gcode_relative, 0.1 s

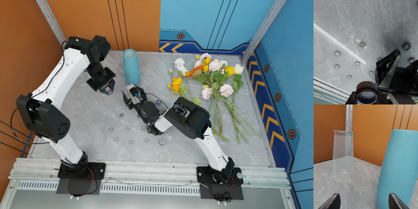R 364 127 128, 79 59 14, 58 -81 12, 59. L 296 195 204, 1 -15 -99, 71 -69 11, 24. Camera -139 -12 837, 51 0 -86, 3 -100 2

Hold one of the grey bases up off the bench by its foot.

T1 G91 G1 X-6.1 Y4.5 Z-0.1 A0.0 B0.0 C0.9 S59.7
T2 G91 G1 X-0.8 Y-0.1 Z1.4 A-0.1 B-0.2 C-0.2 S9.7
